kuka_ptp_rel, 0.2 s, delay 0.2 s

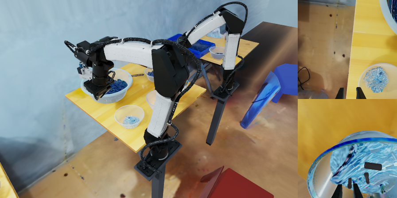R joints 38 97 59 -55 -8 -14, 202 -124 50, -11 8 -99, 78 -61 -14, 14. L joints 10 79 73 -65 2 4, 294 356 192, 32 3 -95, 9 -100 0, 16. Camera -280 681 676, 52 -58 -62, -74 -67 0

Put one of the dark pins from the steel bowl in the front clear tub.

R: PTP_REL {A1 0.04, A2 -0.18, A3 -0.04, A4 -0.05, A5 -0.06, A6 0.06}
R: GRIP(13.5)
L: GRIP(14.6)
